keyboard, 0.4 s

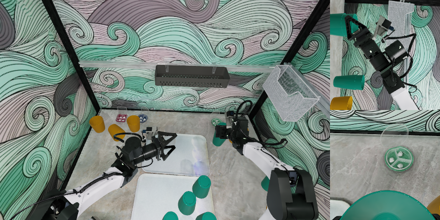R 337 704 535, -2 59 80, 100 0 2, 80. L 42 582 365, 91 2 42, 1 -100 2, 92. Camera 852, 1 72 69, 100 -1 0

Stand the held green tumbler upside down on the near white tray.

R> d1 x41 L> d1 r1 w1
